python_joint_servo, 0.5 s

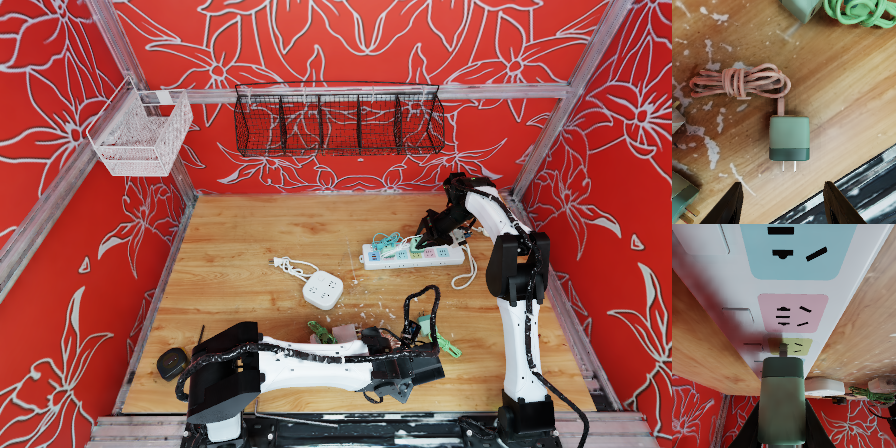R joints 6 140 127 -75 -34 92, 473 -171 84, -1 56 -83, -100 -5 -2, 26. L joints -77 101 70 -44 -15 -43, 110 -52 81, 31 -20 -93, -55 -83 -1, 57. Camera -134 63 880, 65 1 -76, -1 -100 -1
right.servo_j([0.103, 2.452, 2.222, -1.310, -0.600, 1.598])
right.gripper.move(0.026)
left.servo_j([-1.337, 1.762, 1.217, -0.765, -0.263, -0.756])
left.gripper.move(0.057)

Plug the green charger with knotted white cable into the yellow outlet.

right.servo_j([0.111, 2.460, 2.217, -1.307, -0.602, 1.605])
right.gripper.move(0.000)
left.gripper.move(0.058)
